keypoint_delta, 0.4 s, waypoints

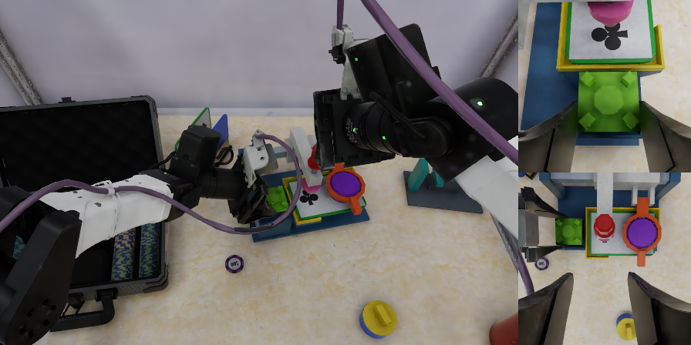R 126 414 362, -18 70 69, 97 2 23, 51. L 29 616 403, 88 42 21, 23 0 -97, 56. Camera 719, 1 79 61, 100 -2 0

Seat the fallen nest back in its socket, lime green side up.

R500500500504500501496500499 L499509499491500537511501457
